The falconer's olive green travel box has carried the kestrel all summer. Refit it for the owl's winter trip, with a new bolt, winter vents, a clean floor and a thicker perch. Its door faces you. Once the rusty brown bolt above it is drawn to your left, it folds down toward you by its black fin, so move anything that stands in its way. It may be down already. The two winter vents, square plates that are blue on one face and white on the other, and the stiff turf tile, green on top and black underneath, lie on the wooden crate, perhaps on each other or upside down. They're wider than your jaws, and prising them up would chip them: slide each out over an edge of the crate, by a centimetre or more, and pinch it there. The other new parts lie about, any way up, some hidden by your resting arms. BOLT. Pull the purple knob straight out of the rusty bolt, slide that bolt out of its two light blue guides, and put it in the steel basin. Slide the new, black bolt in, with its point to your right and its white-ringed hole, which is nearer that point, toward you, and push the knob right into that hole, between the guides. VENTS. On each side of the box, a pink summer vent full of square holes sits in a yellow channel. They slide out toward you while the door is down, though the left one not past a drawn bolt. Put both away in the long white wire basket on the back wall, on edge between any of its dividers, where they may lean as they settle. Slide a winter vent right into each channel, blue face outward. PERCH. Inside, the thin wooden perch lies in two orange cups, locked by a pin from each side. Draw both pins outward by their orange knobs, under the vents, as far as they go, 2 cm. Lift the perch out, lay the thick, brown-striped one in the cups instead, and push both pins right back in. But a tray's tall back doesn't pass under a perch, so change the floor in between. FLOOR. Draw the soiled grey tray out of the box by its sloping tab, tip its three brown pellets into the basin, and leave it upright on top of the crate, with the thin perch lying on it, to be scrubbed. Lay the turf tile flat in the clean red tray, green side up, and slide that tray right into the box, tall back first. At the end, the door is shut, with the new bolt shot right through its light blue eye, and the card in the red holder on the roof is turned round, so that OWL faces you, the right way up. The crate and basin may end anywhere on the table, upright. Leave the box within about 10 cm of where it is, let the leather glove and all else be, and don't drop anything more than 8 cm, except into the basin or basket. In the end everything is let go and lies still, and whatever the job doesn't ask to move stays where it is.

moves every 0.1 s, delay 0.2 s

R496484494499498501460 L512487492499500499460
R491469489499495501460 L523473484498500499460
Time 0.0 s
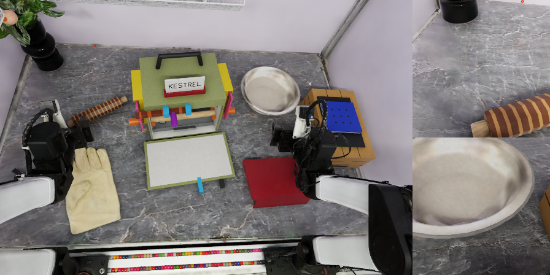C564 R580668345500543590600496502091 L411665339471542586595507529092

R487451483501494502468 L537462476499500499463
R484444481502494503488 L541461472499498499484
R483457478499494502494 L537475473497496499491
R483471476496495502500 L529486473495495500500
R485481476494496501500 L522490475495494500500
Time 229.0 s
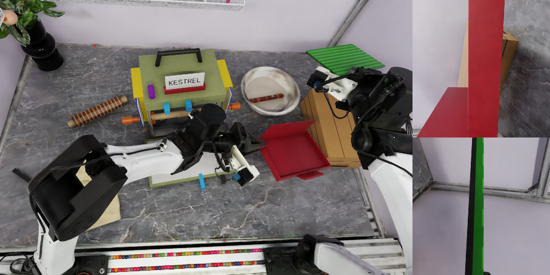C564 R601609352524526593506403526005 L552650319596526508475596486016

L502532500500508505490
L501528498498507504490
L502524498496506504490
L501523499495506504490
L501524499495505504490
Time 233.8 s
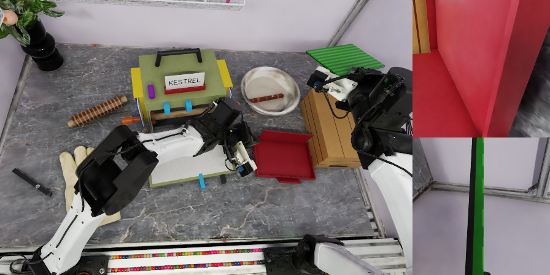C564 R601609352524526593506403526005 L554675332581556513444583491028

L500512501498496509500
L499514501497495510500
L499517501497495511500
L497517498497496510500
L495515495497497508500
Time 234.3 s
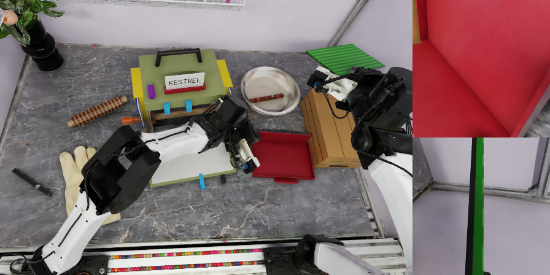C564 R601609352524526593506403526005 L555675335577561517440579489028

L494514494497498507500
L495512494498498506500
L495512494498498506500
L495512494498498506500
L495512494498498506500
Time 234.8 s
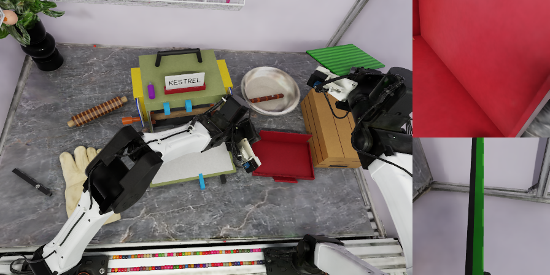C564 R601609352524526593506403526005 L556677336575564518438577487028

L495512494497499505500
L495511494497499505500
L495511494497500504500
L495511494497500504500
L495511494497500503500
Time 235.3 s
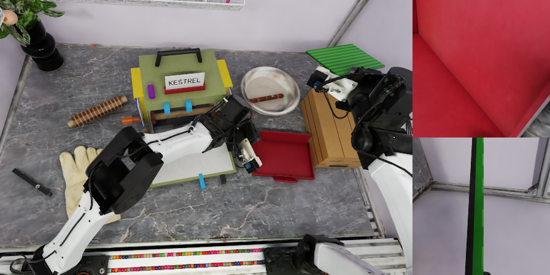C564 R601609352524526593506403526005 L556677336574565519437576487028

L495511494497500503500
L494503491497500504500
L492495489496500504500
L491485482497500504500
L490475475497500503500
L490463470499499500500
L496440474504497494500
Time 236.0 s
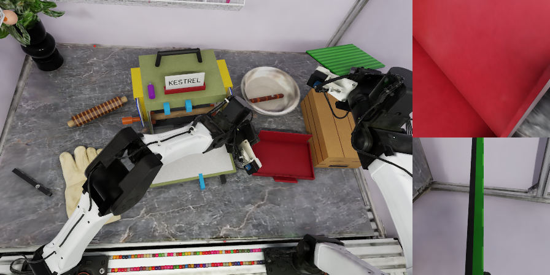C564 R601609352524526593506403526005 L554678333570570518433572483028

L500432485507496490500
L495435492509489488500
L487446496510481487500
L479455499510475487500
L480452504512473485500
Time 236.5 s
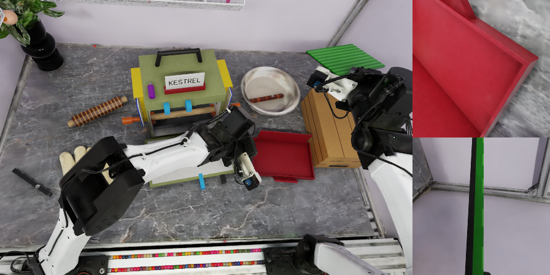C564 R601609352524526593506403526005 L549671321566573518430568479028

L481447512514472483500
L479445516515471483500
L475447518514471483500
L472451518514471484500
L469455519513471484506
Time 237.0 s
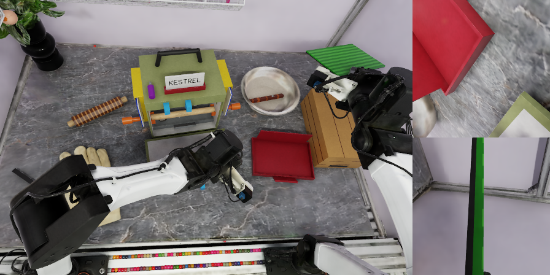C564 R601609352524526593506403526005 L534669315554572544438569462028

L468457520514471484506
R489500490506504496497 L466458522514471484500
R478500481512508492497 L464459524514471484500
R480498481512508492497 L477460522512479485500
R483490477515511492497 L479461521512481485500
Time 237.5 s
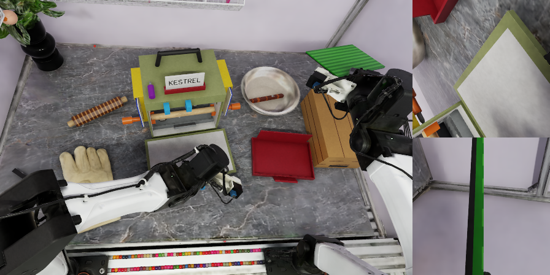C564 R601610351525526593505403525005 L519666317539567564452573452034

R489484474517515492497 L479463520512481485500
R488490469516516492497 L477466518511481486500
R486496467513515494497 L474467520511481487500
R490499466511516495497 L473468521511480487500
R490502466510516496497 L470471520511480488500
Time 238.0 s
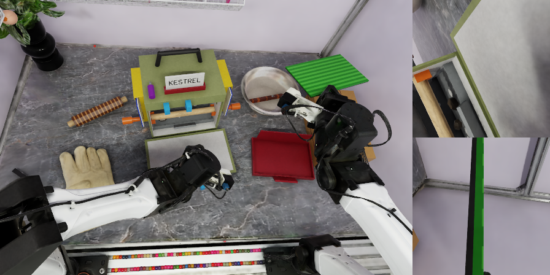C564 R587616341532512594496401514005 L507664320522561576466578448034

R490507465508516498497 L470472520511480488500
R491510465506516499497 L470472519511480488500
R493511465505516500497 L470472520512480488500
R493514466502515500497 L471473519512480488500
R492518467499515500497 L472475518511481489500
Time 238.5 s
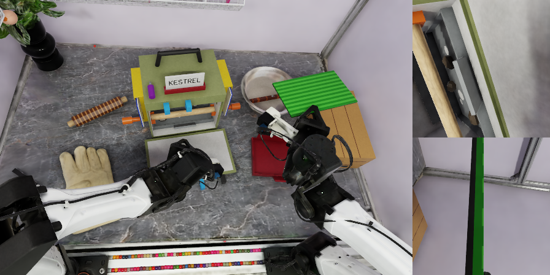C564 R577623330542504591491401509005 L495664323505556583479582447034

R490524469496514500497 L472475518511481489500
R496520477496512499497 L480476514510486490500
R498524475493513498497 L479479514510486490500
R497526472490514499497 L477481514510484490500
R492526471489512499497 L475482515509483490500
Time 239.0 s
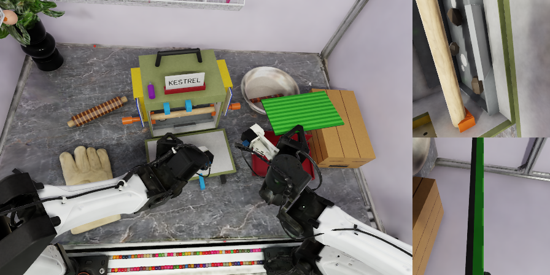C564 R570630320549506587493401511005 L486662327490550586491585449034

R497530467484514498497 L481482513508487491500
R501534459479516497497 L490483510507492493500
R506530458473516496497 L497483509507495493500
R509524458469517497497 L499482509507497493500
R513523464468517498497 L500483509507497493500
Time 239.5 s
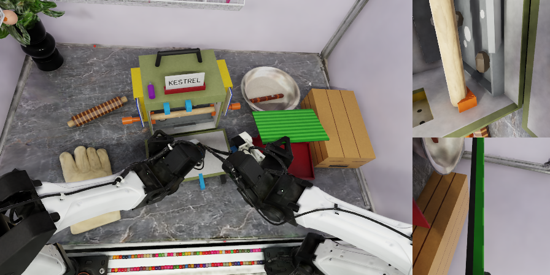C564 R564640316555519582498403524005 L479662329480548585499587451034

R517523471468515498497 L500483509507497493500
R522521479476512496497 L501483508506498493500
R524518486485506493497 L502485506506499494500
R521515494492503491497 L503487504504499495500
R516515498495500490497 L502491502503500497500
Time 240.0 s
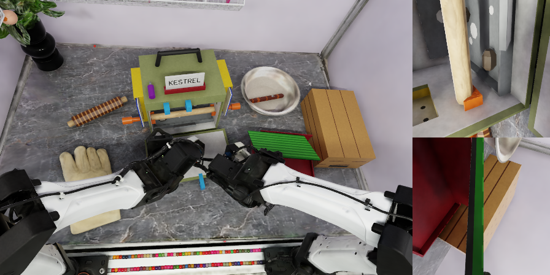C564 R563649311561542567507413548005 L478661330479547586502588453034

R513514500496499491497 L501496501
R511513500496499491497
R511510499496499491497
R510505498496499491497
R510504497496499491497
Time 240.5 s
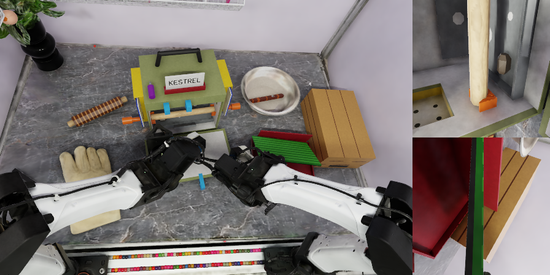C564 R567657311564544563509414551005 L479658331481544588506590457034

R510504497496499491497
R511505496496499491497
R512506496495499491497
R512505496495499491497
R511502496495499491497
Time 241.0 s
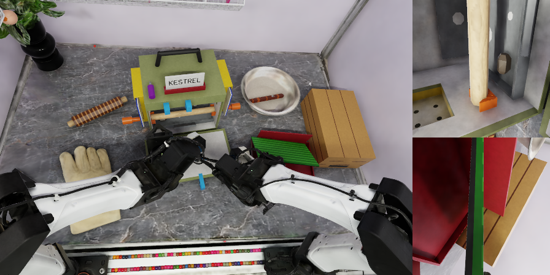C564 R568660312564544563509414551005 L479658331481544588506590457034

R509500495495499491497
R509499494496499491497
R509498494495499491497
R509498494495499490497
R509498494495499490497
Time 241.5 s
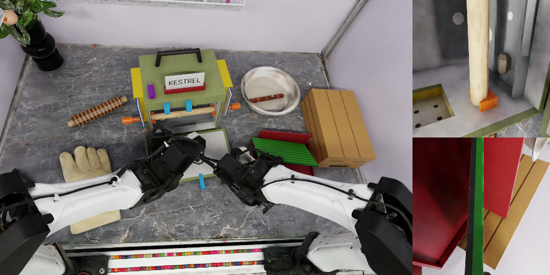C564 R568662312564545563510414551005 L479658331481544588506590457034

R509497494496499491497
R508496495497499492497
R506495497498499494497
R504495499500500496497
R502497500
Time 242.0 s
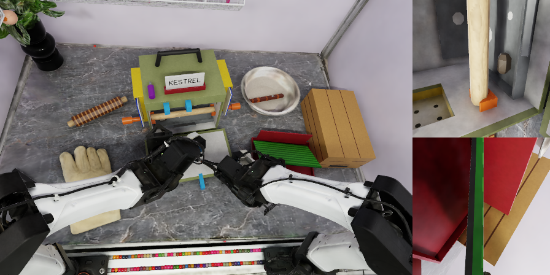C564 R570662311566543561505416554005 L479658331481544588506590457034

R500498500
hold
hold
hold
hold
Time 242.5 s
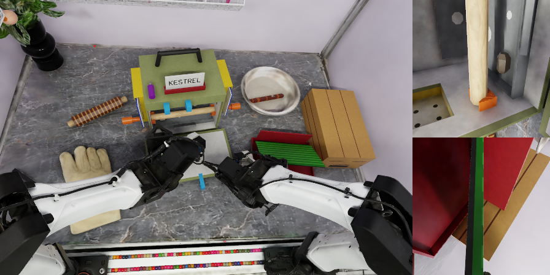C564 R571661310567541561501416555005 L479658331481544588505590456034

hold
hold
hold
R498504503501499501497
R498509505
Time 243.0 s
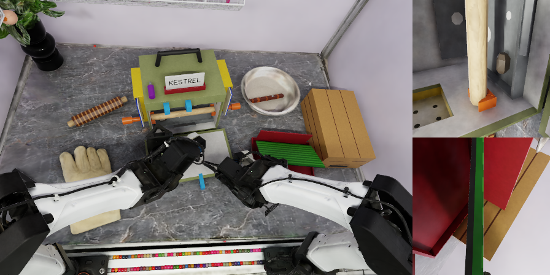C564 R571661310568541561502416554005 L479658331481544588505590456034

R498513506
R500516505
R501515504
R501513504
R500509503
R501507504
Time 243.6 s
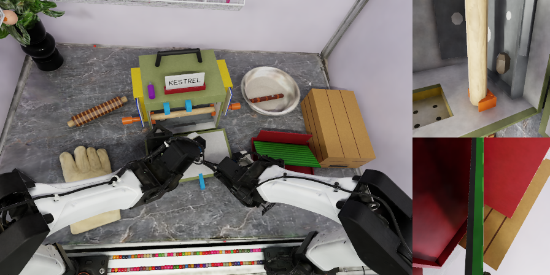C564 R571665312567541562502416554005 L479658331481544588505590456034

R502507505
R502506506
R502505507
R501503505
R501502503
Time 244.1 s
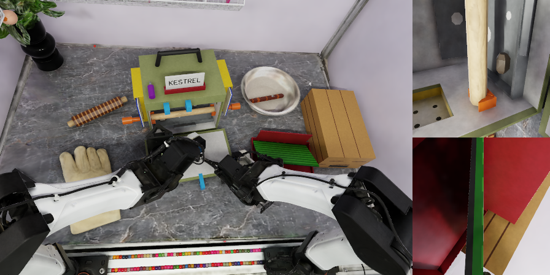C564 R571668314567541562503415553005 L479658331481544588505590456034

R501502501
R501502500
R502502500
R502502500
hold
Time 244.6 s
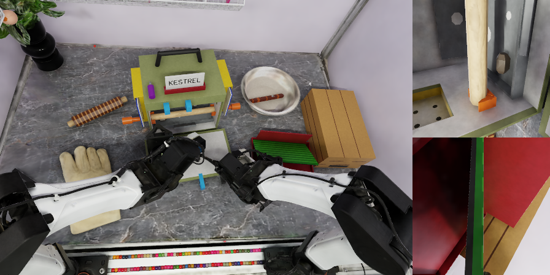C564 R571668315566541562502416553005 L479658331481544588505590456034

hold
hold
hold
R500497501499500500533
R500494503498499499533
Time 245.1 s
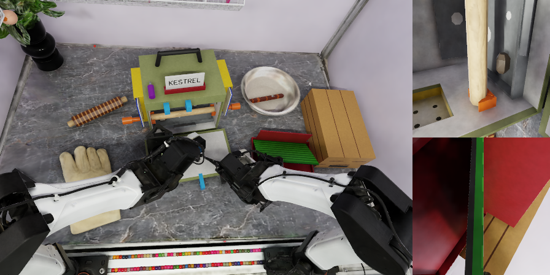C564 R571668315566541563502415553005 L479658331481544588505590456034

R499494505496498501522
R496494507495496504500
R493500507492492510500
R489508505488488515500
R489516501484485517500
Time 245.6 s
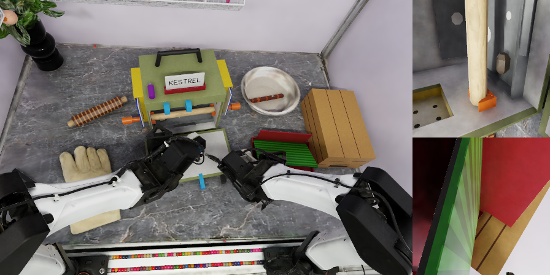C564 R572667316566542562499418557036 L479658331481544588505590456034

R487520499481483517500
R486523499479483517500
R485524498477483517500
R485525496476484518500
R485526494475485518500
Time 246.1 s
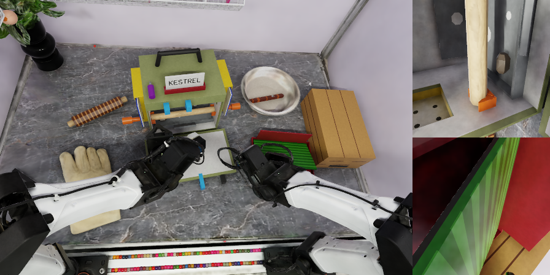C564 R574671315552562559502431572036 L479658331481544588505590456034

R487512492484490514500
R488498491492495509500
R486484492498497507500
R485477493500497507500
R483465495500498508500
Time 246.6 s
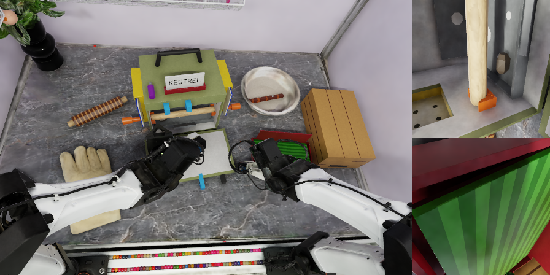C564 R575677313541578547502448585036 L479658331481544588505590456034

R483456495500498508500
R485466496499498507500
R488482494498499506500
R492498491496499504500
R492501493496499505500
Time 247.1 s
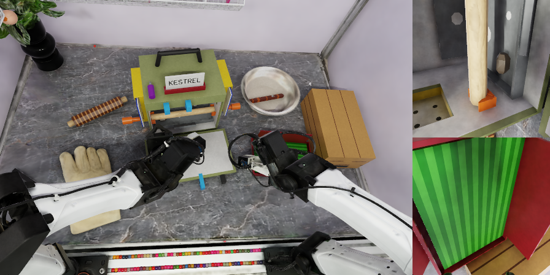C564 R571663313537578551502445583036 L479658331481544588505590456034

R491500497498499505500
R490500499499499506500
R490499500500499505500
R492498501500500504500
R495497502501500503500
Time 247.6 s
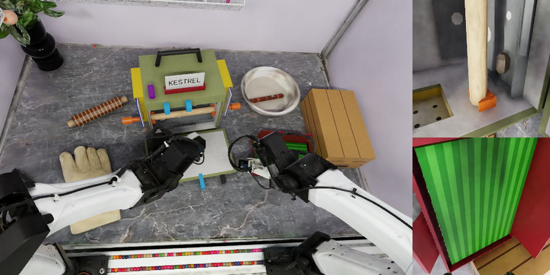C564 R571664310536580548501448585036 L479658331481544588505590456034

R498498501
hold
hold
hold
L511501503
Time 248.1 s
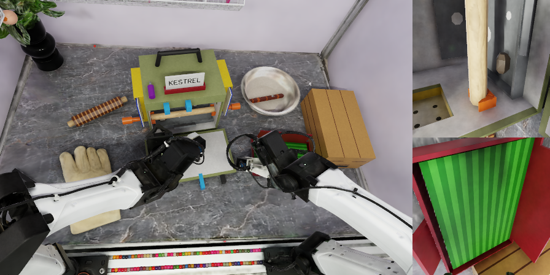C564 R569663311534581548503448585036 L479658331481544588505590456034

L520502505
L526503507
L520508504
L513512503498499503500
L509512505498499503500
L510511507
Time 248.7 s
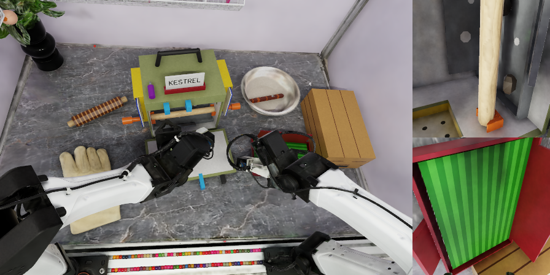C564 R569663311533581548503448585036 L485656334482544588508590457034

L509511507
L507511506
L507511506
L508510506
L508511505
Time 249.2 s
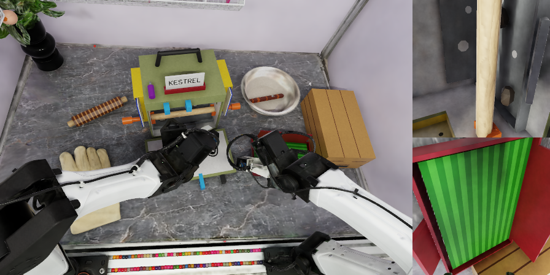C564 R569663311533581548503448585036 L488657336482544588508590457034

L506510504
L503510502
L502510501
L502510501
L502510501
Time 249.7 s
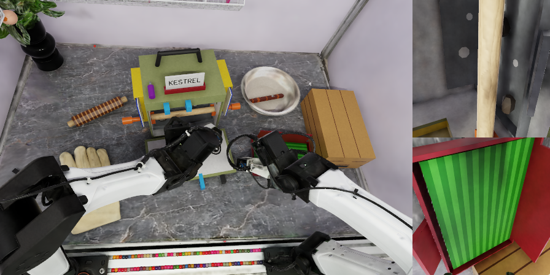C564 R569663311533581548503448585036 L490657338482544588508590457034

L502510501
L501509500
L500505499
hold
hold
hold
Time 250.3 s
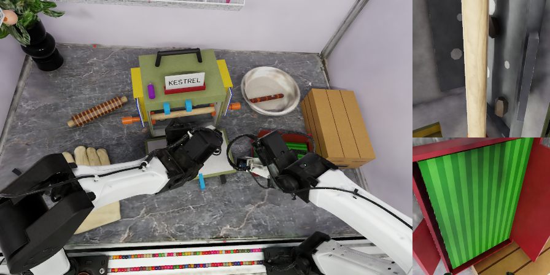C564 R570663311534581548503448585036 L490660338481545587506589456034

L500502511502499499500
L501505520503500498500
L502505520503500497500
L501504520502500497500
L503502518502501496500
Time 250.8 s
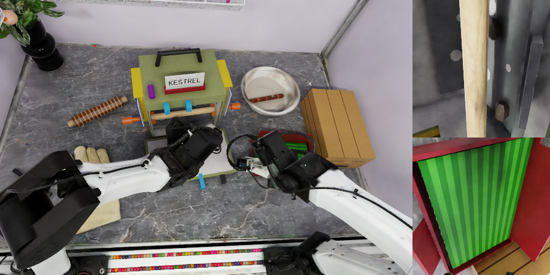C564 R570663311534581548503448585036 L490662340480544588506590456034

L505501518502502496500
L503504515501502497500
L503504513500502497500
L503503511500502497500
L503502511500502497500
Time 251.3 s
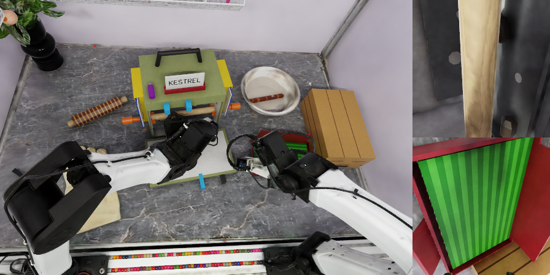C564 R570663311534581548503448585036 L488664346478543588507590458034

L503502511501502497500
L503502511501503498500
L504501508501503498500
L505500506500503497500
L506499504500503497500
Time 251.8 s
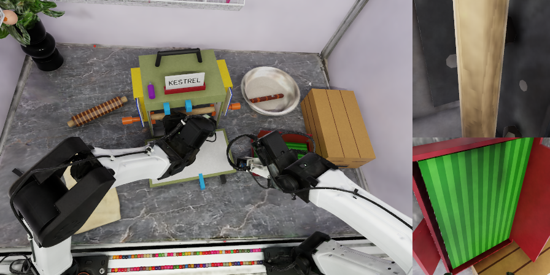C564 R570663311534581548503448585036 L487665349477543587508590458034

L506499503500502497500
L505499503500502497500
L504500503500502498500
L503501502
L502501502
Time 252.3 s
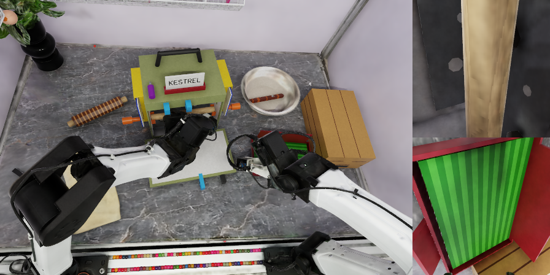C564 R570663311534581548503448585036 L487665350479543588508590458034

hold
hold
hold
hold
hold
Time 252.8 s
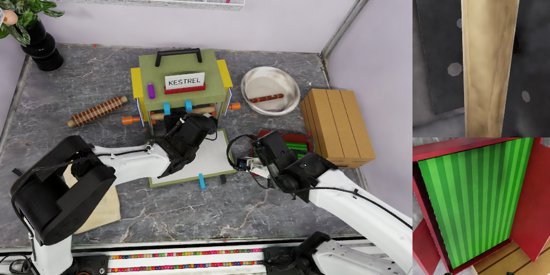C564 R570663311534581548503448585036 L488665351480543588508590457034

hold
L499500499500500500492
L499500499500500500492
L499500499500500500484
L499500499500500500484
L499501499500500500487
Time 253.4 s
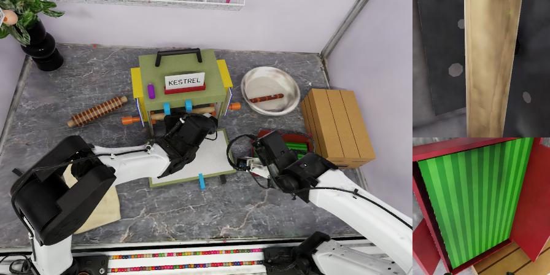C564 R570663311534581548503448585036 L488665351481543588509590458024

L499500499500500500488
L499500499500500500492
L499501499500500500492
L499500499500500500492
hold
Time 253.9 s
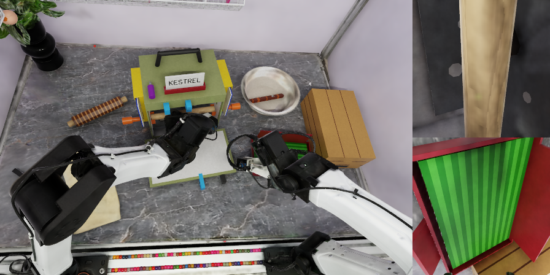C564 R570663311534581548503448585036 L488665351481543588509590458019

hold
hold
L499497500502499500490
L500494500504499501490
L500491500506499501490
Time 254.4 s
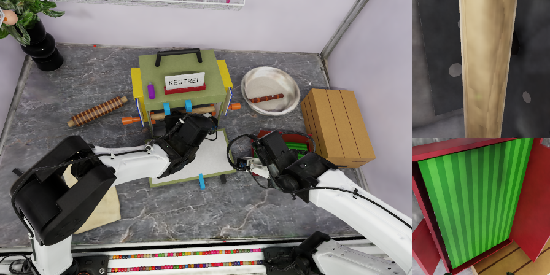C564 R570663311534581548503448585036 L488665351481543588509590458019

L500488500507499502490
L500487501507498502490
L500484501508498502490
L500482502510498502490
L500481502510498501490
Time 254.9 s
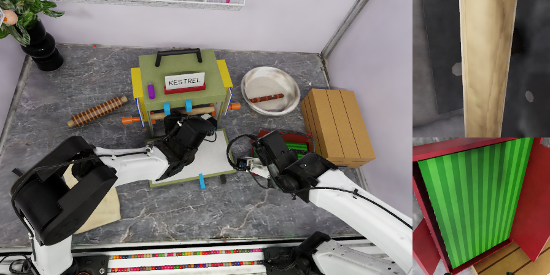C564 R570663311534581548503448585036 L488665351481540590507592461019

L500480501511497501490
L500480499511497502490
L500482498511497502490
L501483496511498502490
L501483495511498502490
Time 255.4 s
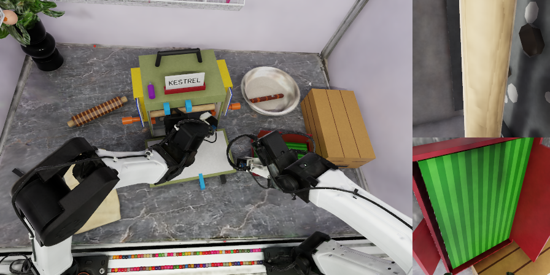C564 R570663311534581548503448585036 L488661351480531593505595469019

L501485495510497502490
L501488494508497501490
L501492493506497500490
L502496492504498500490
L502499491503498500490
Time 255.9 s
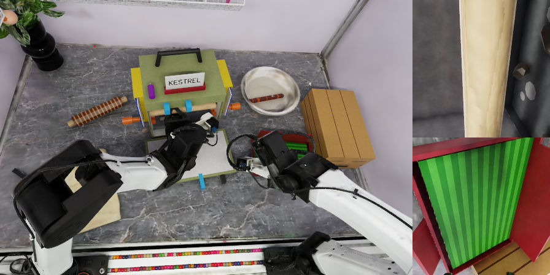C564 R570663311534581548503448585036 L488657350480522595504598478019

L502500490
L502501490501498500490
L503500489
L503498489
L504497490501499500490
